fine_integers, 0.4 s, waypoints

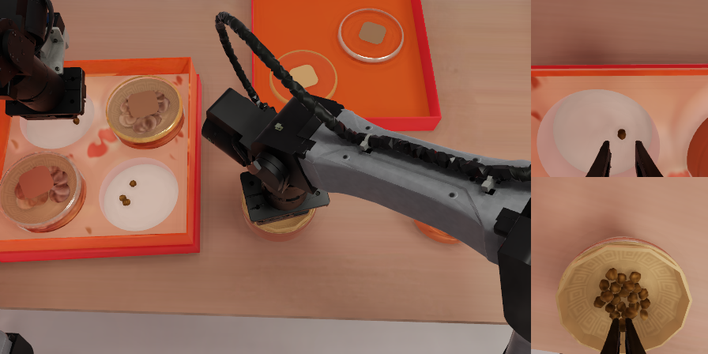R 237 -22 59, 10 1 -99, 23 -97 1, 7. L 390 297 65, 27 1 -96, 3 -100 0, 24. Camera -4 0 725, 39 0 -92, 0 -100 0
23720,-2183,5927,-31139,-3681,-1631,726,39042,29722,6550,-31038,-460,-4274,2400

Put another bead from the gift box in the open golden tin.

23834,-3807,8895,-31145,-3707,-1616,1796,38659,29743,3701,-31151,-453,-3097,2470
